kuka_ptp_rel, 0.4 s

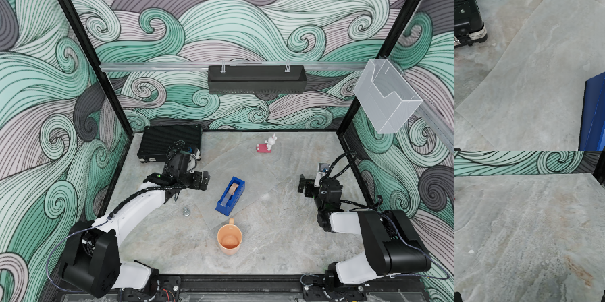R joints 3 88 21 44 9 1, 377 -316 98, 92 -13 -37, -12 -99 5, 96. L joints -21 80 55 -23 1 -6, 354 163 155, 62 -26 -74, -30 -95 9, 96. Camera -128 36 876, 64 1 -76, 0 -100 -1

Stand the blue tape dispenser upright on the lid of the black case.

L: PTP_REL {A1 -9.23, A2 11.94, A3 12.53, A4 -9.10, A5 3.62, A6 -0.17}
